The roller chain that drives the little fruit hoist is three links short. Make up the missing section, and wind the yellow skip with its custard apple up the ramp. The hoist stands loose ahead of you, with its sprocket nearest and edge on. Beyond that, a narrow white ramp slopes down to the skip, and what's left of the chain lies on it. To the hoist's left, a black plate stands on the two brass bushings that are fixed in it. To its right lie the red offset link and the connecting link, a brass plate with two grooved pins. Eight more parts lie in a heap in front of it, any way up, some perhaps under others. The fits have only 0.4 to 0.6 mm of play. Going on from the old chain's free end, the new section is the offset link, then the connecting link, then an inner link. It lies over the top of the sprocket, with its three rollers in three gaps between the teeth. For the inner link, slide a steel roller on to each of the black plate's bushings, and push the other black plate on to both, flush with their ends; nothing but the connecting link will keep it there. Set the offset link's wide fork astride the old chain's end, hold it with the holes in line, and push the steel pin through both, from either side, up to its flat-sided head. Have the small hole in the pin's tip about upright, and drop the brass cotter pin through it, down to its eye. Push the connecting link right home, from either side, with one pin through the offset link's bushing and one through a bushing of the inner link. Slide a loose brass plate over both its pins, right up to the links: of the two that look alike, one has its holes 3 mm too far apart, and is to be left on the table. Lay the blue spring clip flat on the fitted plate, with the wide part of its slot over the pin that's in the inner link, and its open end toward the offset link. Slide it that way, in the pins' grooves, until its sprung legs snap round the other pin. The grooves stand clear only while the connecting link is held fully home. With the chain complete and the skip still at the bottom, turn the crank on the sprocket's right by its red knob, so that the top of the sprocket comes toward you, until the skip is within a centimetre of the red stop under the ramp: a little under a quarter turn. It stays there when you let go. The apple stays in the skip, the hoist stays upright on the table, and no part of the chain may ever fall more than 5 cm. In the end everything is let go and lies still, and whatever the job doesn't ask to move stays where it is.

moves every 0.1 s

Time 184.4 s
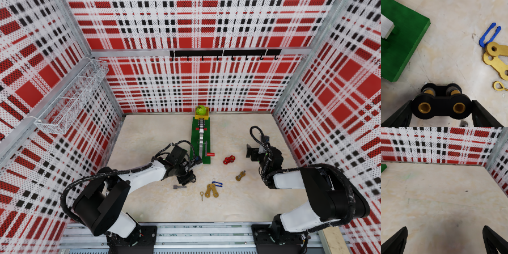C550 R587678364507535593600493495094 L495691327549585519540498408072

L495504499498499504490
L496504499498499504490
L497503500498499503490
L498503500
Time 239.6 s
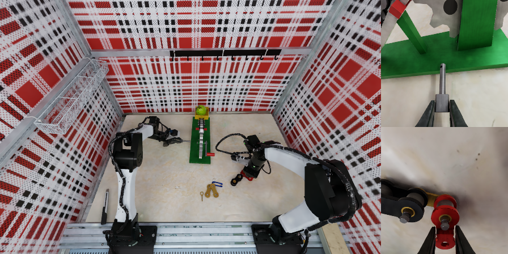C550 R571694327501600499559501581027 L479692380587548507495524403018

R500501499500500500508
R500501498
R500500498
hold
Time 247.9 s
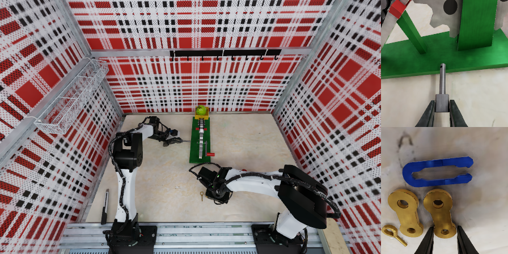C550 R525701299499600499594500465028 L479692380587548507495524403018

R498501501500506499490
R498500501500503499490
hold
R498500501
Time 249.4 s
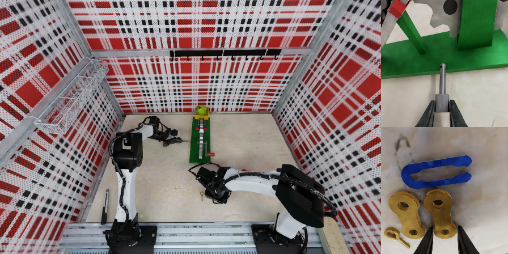C550 R525701300500600498592499461033 L479692380587548507494524403018

R500500500500500500506
hold
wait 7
R498488502
R496476504
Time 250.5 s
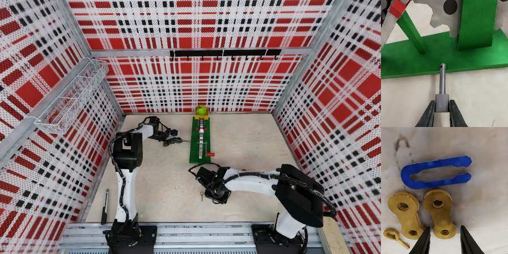C550 R524701300500600499592499461036 L479692380587548507494524403018

R492475510500499500500
R491478513500498500500
R494486512
R499493509498497497500
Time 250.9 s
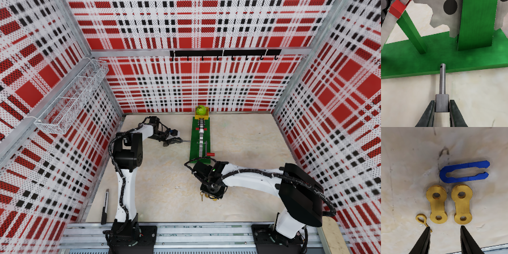C550 R518694304497600501593503462036 L479692380587548507494524403018

R502498507498497496500
R502498507498497497500
R501497507499498497500
R501496508499498498500
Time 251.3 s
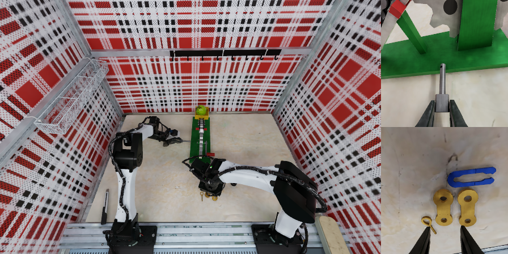C550 R517694306498600500593502464036 L479692380587548507494524403018

R501496507499498498500
R502497506499498498500
R503497504498498497500
R505498502498499497500
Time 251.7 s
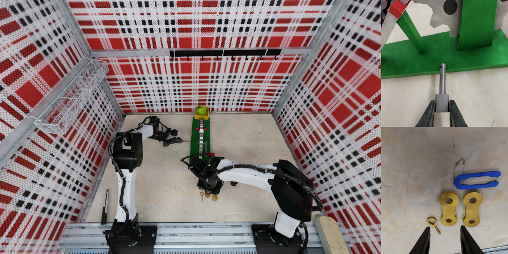C550 R515693308498600500594502465036 L479692380587548507494524403018

R506499501
R506499501
R506499501
R506499501
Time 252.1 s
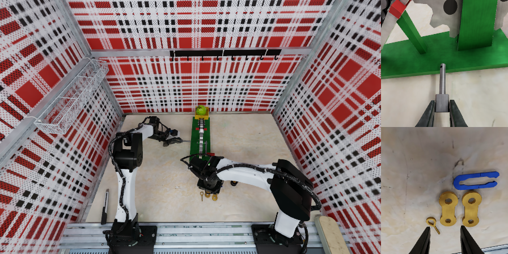C550 R516693308499600499594501465036 L479692380587548507494524403018

R505499501
R503499500
hold
hold
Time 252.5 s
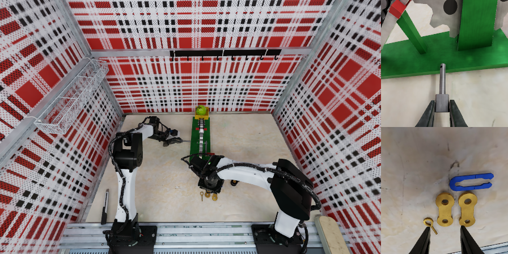C550 R517693308501600498594499465036 L479692380587548507494524403018

hold
hold
R499507501501500501493
R499512501500500501492
R500516501500500501495
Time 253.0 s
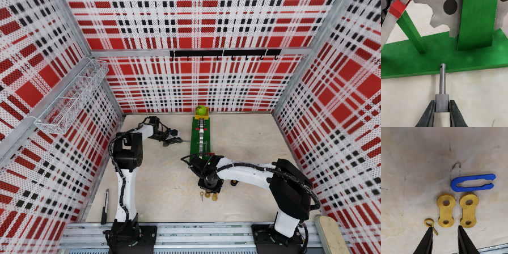C550 R517694308500600499594499466029 L479692380587548507494524403018

R501518500
R501516499
R499512500
R499511500
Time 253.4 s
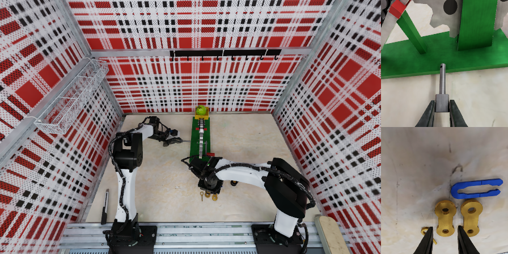C550 R517697308501600498594499466029 L479692380587548507494524403018

R500512499
R501514499
R501512499
R501509499
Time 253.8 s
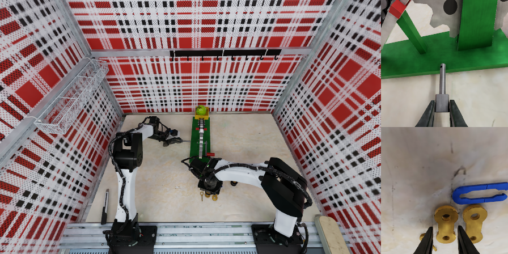C550 R517700308501600498594499466029 L479692380587548507494524403018

R501506499
R501505498
R501504498
R501504498
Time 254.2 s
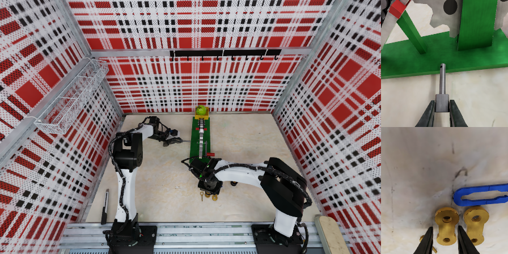C550 R517701308500600499594499466029 L479692380587548507494524403018

R501503498
hold
hold
hold
hold
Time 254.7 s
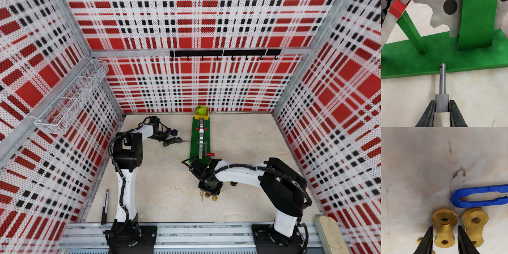C550 R517701308500600498594499466029 L479692380587548507494524403018

R499500500500500500479
R499500500500500500479
R500500499500500500489
R500500499500500500489
R500500499500500500489
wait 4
R500482500
R500464500
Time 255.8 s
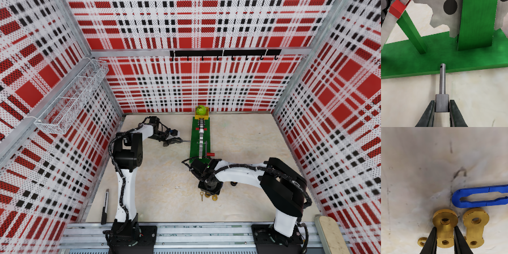C550 R517701308500600499594499466019 L479692380587548507494524403018

R512449505500504500490
R522438512501508502490
R535451516501513501490
R543469516500515500490
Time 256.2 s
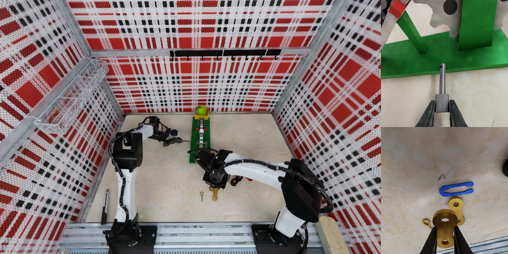C550 R522688312499600499591501459019 L479692380587548507494524403018

R545486513499514499490
R533493506499510498490
R531492507500509499490
R531490512501510501490
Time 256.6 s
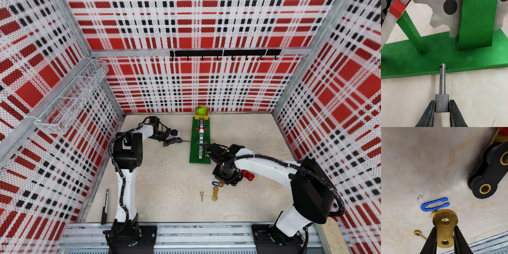C550 R535687316501600497584498446019 L479692380587548507494524403018

R539490515502513501490
R529490513502510501490
R527491512502508501490
R528492512502508501490
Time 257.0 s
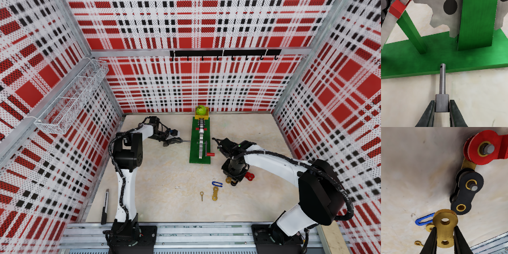C550 R546687320500600497576498435019 L479692380587548507494524403018

R534492513502510501490
R529491513502509501490
R521494510502506501490
R517497508502504501490
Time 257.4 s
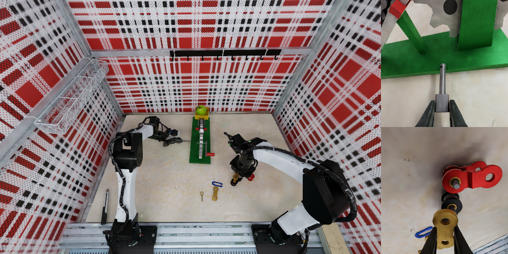C550 R556687324500600497567497426019 L479692380587548507494524403018

R515498507502503501490
R513498508503503501490
R509497508503502501490
R507497507503501501490
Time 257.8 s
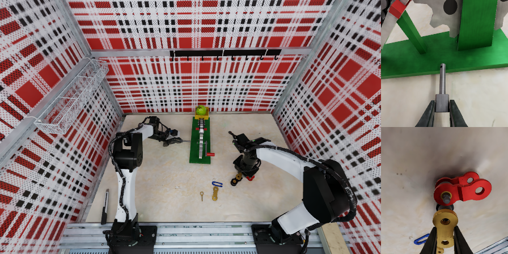C550 R560688325500600496564497423019 L479692380587548507494524403018

R507497507503501501490
R507497507503502501490
R508498507503502501490
R505497506
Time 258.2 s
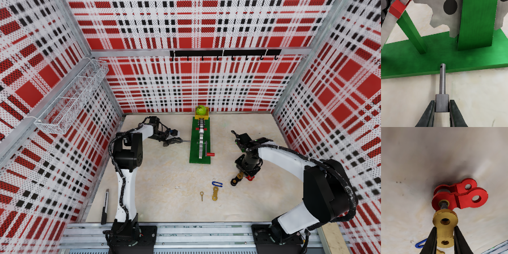C550 R562689326500600497562498422019 L479692380587548507494524403018

R503496504
R500495504
R500495503
R500494503
R500494503
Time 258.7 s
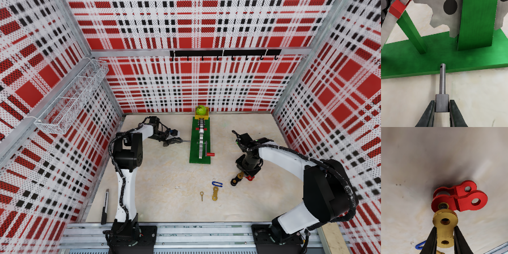C550 R563689326500600497562498421019 L479692380587548507494524403018

R500494503
R500495503
R500496503
R500497502
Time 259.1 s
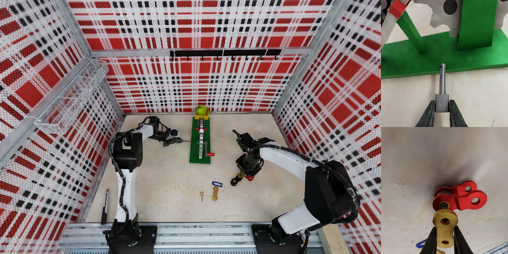C550 R563688327499600499562499422019 L479692380587548507494524403018

R500498502
R499498502
R499498501
R499499501
R500499501
hold
R499502501500499499490
R499505501500497498490
R500506500500497498490
R501507501
R500509500
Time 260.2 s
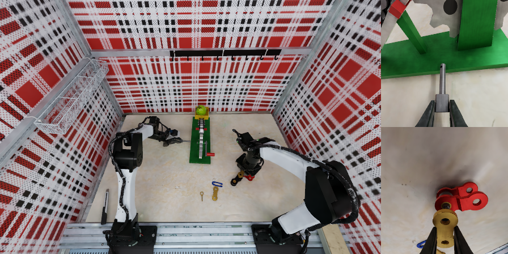C550 R563688328499600500563501422019 L479692380587548507494524403018

R500509499
R500509498
R501509497
R501509496
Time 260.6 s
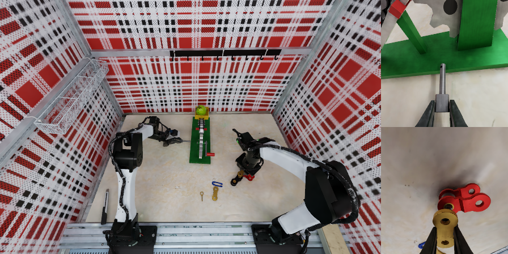C550 R563688328499600501563502422019 L479692380587548507494524403018

R501509496498499498490
R501509496
R501507498
R500504499
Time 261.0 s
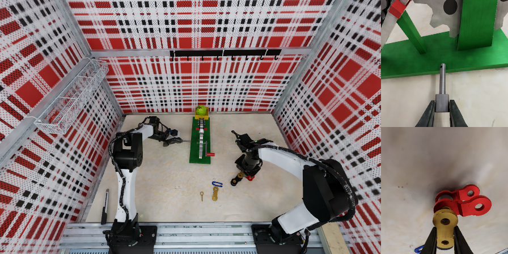C550 R563690327501600500564499423019 L479692380587548507494524403018

R500502500
R500502500
R500502500
R500503500
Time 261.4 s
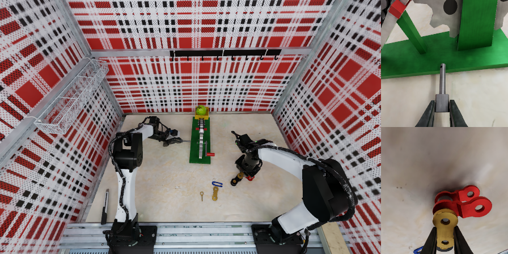C550 R563691327501600500564499423019 L479692380587548507494524403018

hold
hold
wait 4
R501501501
R502503502
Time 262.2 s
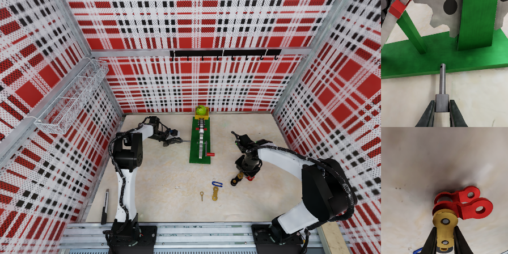C550 R563692327501600500564499423019 L479692380587548507494524403018

R502504502
R502504501
R501503501
R501503501
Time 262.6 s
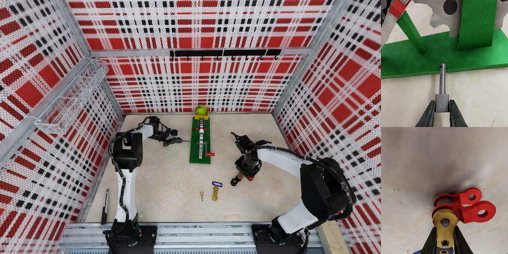C550 R563693327501600500564499423019 L479692380587548507494524403018

R501502501
hold
hold
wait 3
R501501501500501500514
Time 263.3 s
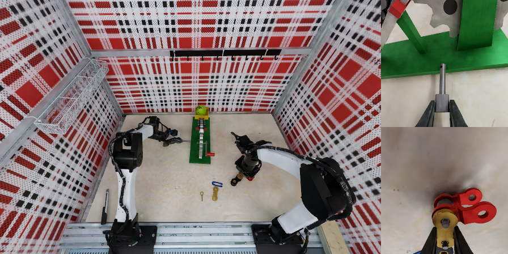C550 R563693327501600500564499423020 L479692380587548507494524403018

R501501501500501500509
R500501501500501500507
hold
R500499498
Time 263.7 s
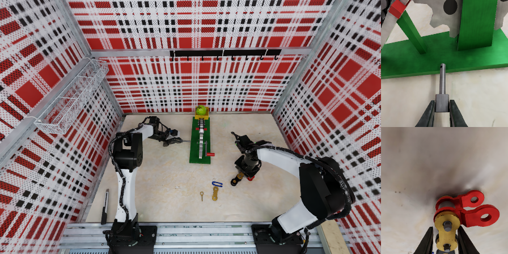C550 R563694328501600500564500423029 L479692380587548507494524403018

R500499498
R500499498
R500499498
R500499498
R501499498
R501499498
R499483497
R497467497500498500500
R484467493501491501500
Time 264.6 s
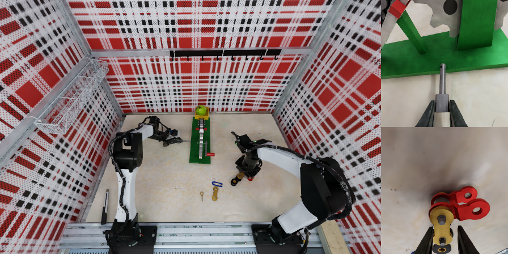C550 R563690327502600498564497423029 L479692380587548507494524403018

R470473488502484501500
R470486484501484501500
R468493483500482501500
R467493485501481502500
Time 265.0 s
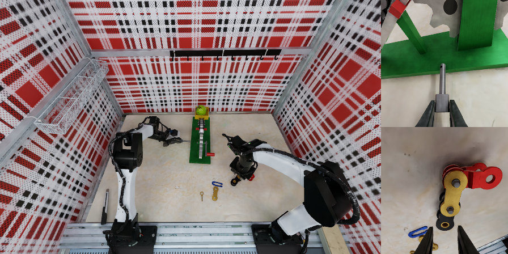C550 R554687322502600498575497434029 L479692380587548507494524403018

R470493487501482502500
R466493486501481502500
R464494486501480503500
R466494489501482503500
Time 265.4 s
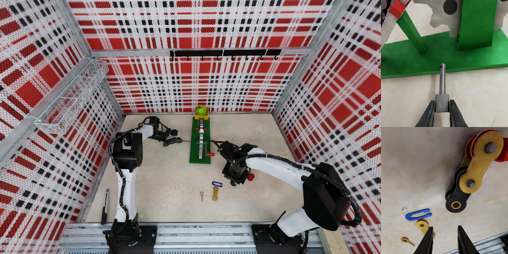C550 R545686317502600498585497448029 L479692380587548507494524403018

R465496488501481502540
R466498488500482502540
R467498488500482502525
R475504498500486502500
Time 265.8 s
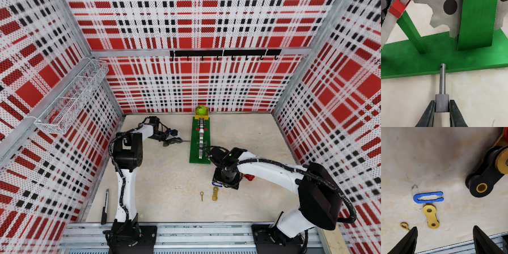C550 R535686312502600498594498466069 L479692380587548507494524403018

R483508506500491502500
R487511511501493502500
R487509513501494503500
R487506514502495504500
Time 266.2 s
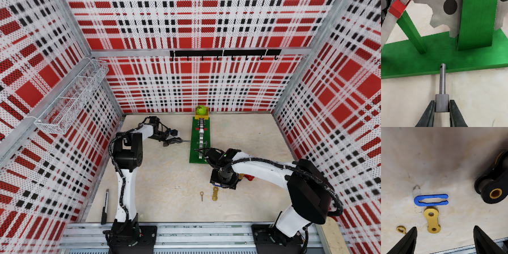C550 R533690312504600496596495471070 L479692380587548507494524403018

R487505514502496504500
R487505513502496504500
R488505512502496504500
R488505512502496504500
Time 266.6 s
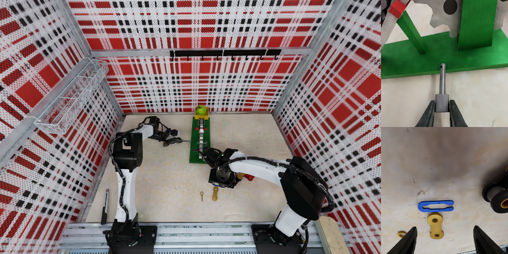C550 R532693314504600497596496474070 L479692380587548507494524403018

R489503511502497504500
R490500510502498504500
R491498509502498504500
R491498508502498504500
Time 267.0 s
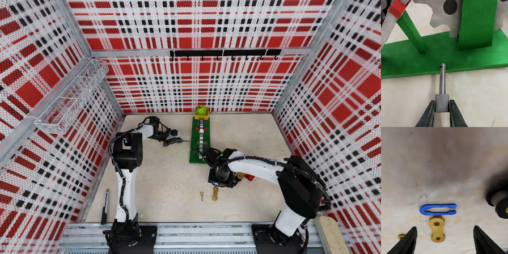C550 R531694315503600497597496475070 L479692380587548507494524403018

R492498508502498504500
R492498507502499504500
R493498506502499503500
R495499504
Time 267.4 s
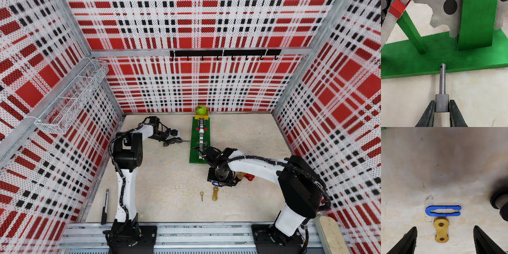C550 R530693316501600498597499476070 L479692380587548507494524403018

R498500502
hold
hold
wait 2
R501507499499500500495
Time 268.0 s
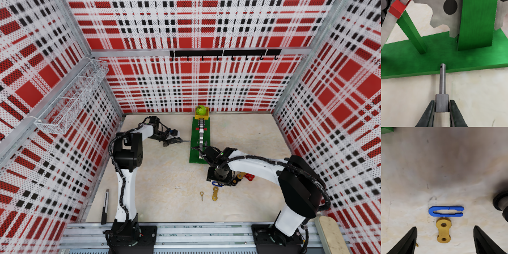C550 R529693317500600499597500476069 L479692380587548507494524403018

R501512499499500500495
R501516499
R503516498
R503515498
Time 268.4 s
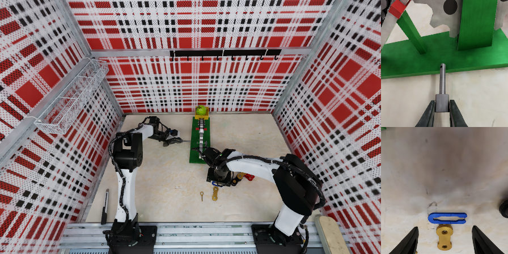C550 R529697317499600499597500476066 L479692380587548507494524403018

R502511498
R502510498
R503511497
R503512497
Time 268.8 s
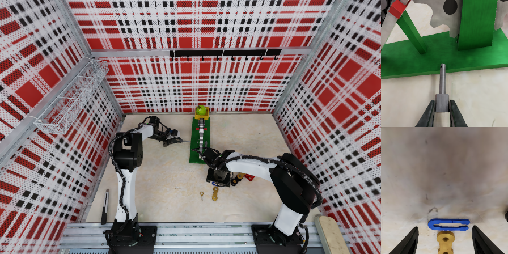C550 R528699318499600499597501476066 L479692380587548507494524403018

R503511497
R503507497
R503504497
R504503496
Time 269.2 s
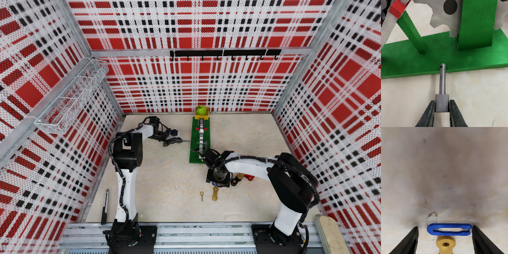C550 R528701318499600499597501476066 L479692380587548507494524403018

R504503496
R504503496
R504503496
R504503496
R504503496
R504503495
R504502493
R504502493
R504503494
R505503494
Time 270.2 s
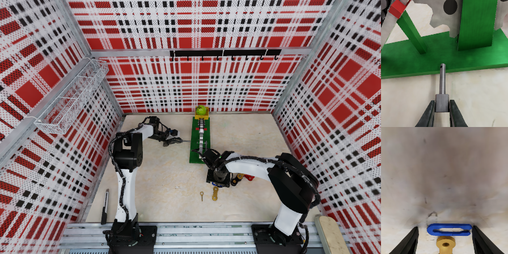C550 R528701318499600500597501476066 L479692380587548507494524403018

R505503494
R504503494
R504503494
R504503494
R504503494
R504503494
R504503494
R505502493499500499500
R505502493
R505502493
R505502493
R505503493
R505502493
R505502493
R505502493
R505502493
R505503493
R505503493
R505502493
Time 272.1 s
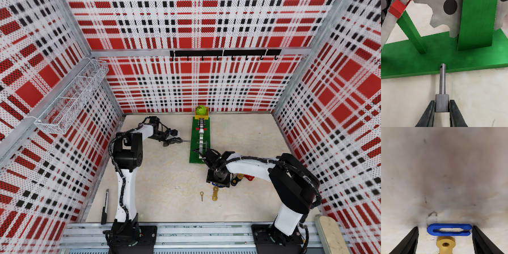C550 R528701318498600500597502476066 L479692380587548507494524403018

R505502493499500499475
R505502493499500499475
R502502495499500500486
R500502496
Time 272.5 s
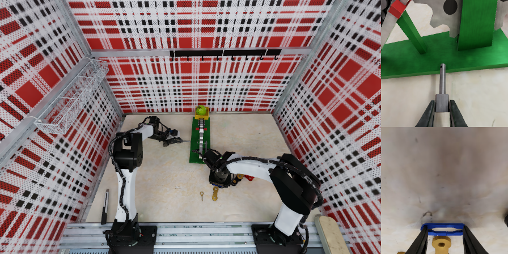C550 R530701317500600500597500476042 L479692380587548507494524403018

R500502496
R500502496
R500502496
R500502496
R500502496
R500502496
R500485490
R500468485
R506454481499494500500
R511444481500489501500
R519454492501483500500
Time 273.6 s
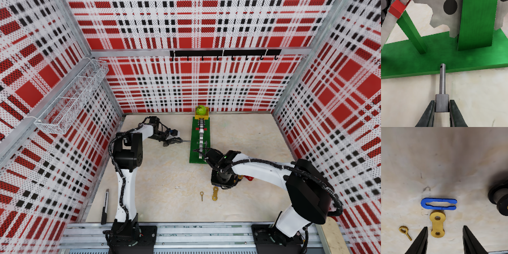C550 R531692313499600499598501480042 L479692380587548507494524403018

R525470500500477499500
R530484506499474498500
R531491511499472498500
R530491511500469499500
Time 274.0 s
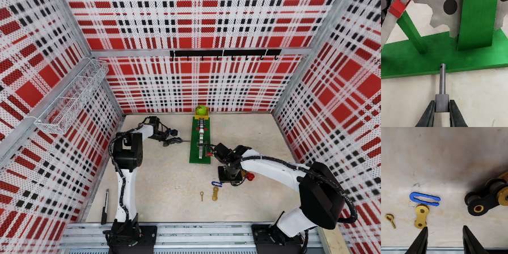C550 R539687316499600498600501503042 L479692380587548507494524403018

R529491510501468500500
R529492510501467500500
R528492511501467500500
R526492511501469500500
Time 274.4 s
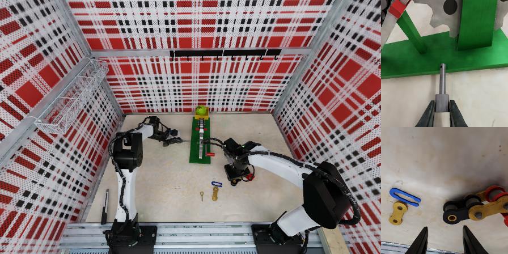C550 R548686320500600498595501530042 L479692380587548507494524403018

R523492509501472500500
R519492507501475499500
R512492503501482499500
R509495502501485499500
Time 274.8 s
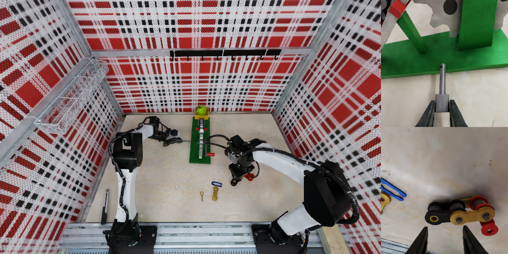C550 R553686323500600497588501548042 L479692380587548507494524403018

R509497502501489500500
R510498503501490500500
R509500503501491500500
R507500504502491500500
